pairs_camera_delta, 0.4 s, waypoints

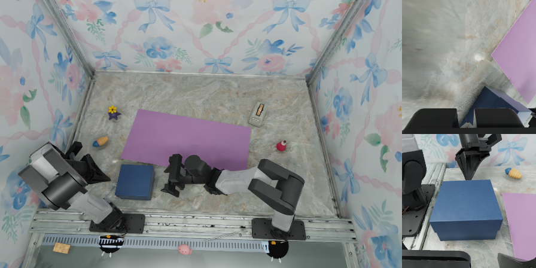R -140 185 948, -93 10 36, 9 -87 48, 74. L -368 179 950, 56 21 80, 65 -71 -28, 0. Camera 976, 2 -47 -88

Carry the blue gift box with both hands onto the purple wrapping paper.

R: position x=-12 y=+17 z=+18 rotation rx=+0.1 ry=-0.9 rz=-1.8 | L: position x=+9 y=+9 z=+12 rotation rx=-0.2 ry=+1.5 rz=-1.4
